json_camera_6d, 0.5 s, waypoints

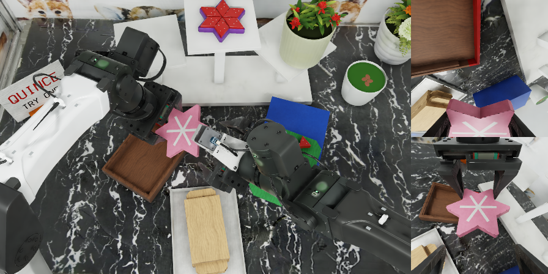R 19 17 718, -60 -30 74, 49 -87 5, 83. L -75 -29 778, 40 28 87, 49 -87 6, 65. Camera 836, -1 -44 -90
{"right": {"position": [0.019, 0.017, 0.718], "rotation": [-0.630, -0.391, -0.671, 0.489, -0.871, 0.049], "gripper": 0.083}, "left": {"position": [-0.075, -0.029, 0.778], "rotation": [-0.777, -0.403, 0.484, 0.489, -0.870, 0.061], "gripper": 0.065}}

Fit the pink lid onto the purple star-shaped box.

{"right": {"position": [-0.013, 0.005, 0.750], "rotation": [-0.628, -0.388, -0.675, 0.493, -0.869, 0.042], "gripper": 0.085}, "left": {"position": [-0.073, -0.030, 0.778], "rotation": [-0.776, -0.400, 0.488, 0.486, -0.872, 0.060], "gripper": 0.052}}
